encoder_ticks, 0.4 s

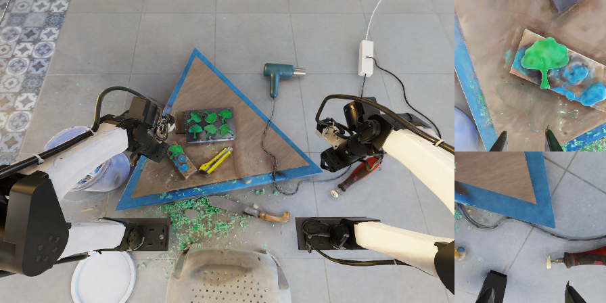R joints 2 82 50 -59 0 -24, 219 -302 144, -1 0 -100, 44 -90 -1, 51. L joints -12 92 48 -41 0 17, 267 256 103, 11 -2 -99, -48 -88 -4, 27. Camera 53 28 755, 31 -1 -95, -1 -100 0
2068,2982,2618,1377,2051,1780,51,1917,3091,2596,1586,2052,2245,27

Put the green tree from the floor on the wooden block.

2068,2982,2618,1377,2051,1780,52,1975,3023,2622,1501,2061,2317,27
